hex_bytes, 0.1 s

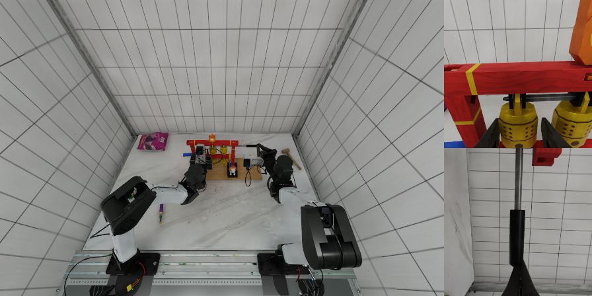R 174 565 486, -31 0 95, -1 -100 0, 0. L -99 608 490, 3 -1 100, 100 1 -3, 47. Camera 794, -1 77 64, 100 1 0

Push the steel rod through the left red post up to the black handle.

81C7FE80F800800800FFF7D37F97877FC7F68097F3
